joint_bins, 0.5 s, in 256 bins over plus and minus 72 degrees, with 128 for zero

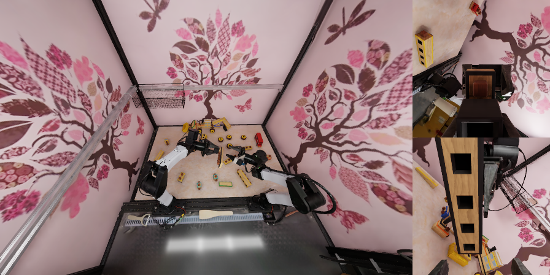R joints 17 73 20 58 -48 -53, 274 -92 226, 42 90 6, 47 -28 84, 57. L joints -26 91 66 -11 63 -86, 285 -5 234, -8 -96 -28, 48 -28 83, 31. Camera -140 80 871, 64 -3 -77, -4 -100 0

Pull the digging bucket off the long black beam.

128 128 128 127 128 128 158 128 128 128 128 128 128 0
